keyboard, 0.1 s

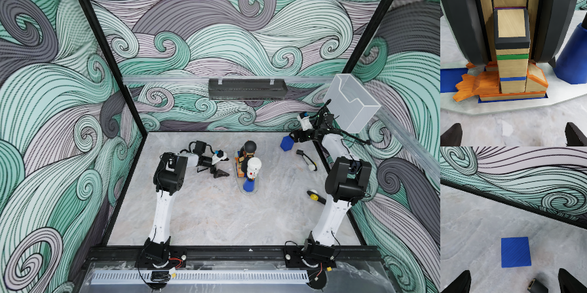R 430 693 705, -23 63 74, 94 -4 33, 80. L 41 831 571, 94 34 -1, -1 -1 -100, 98. Camera 869, 0 75 66, 100 0 0

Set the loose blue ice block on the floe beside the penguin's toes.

R> d1 f5 w2
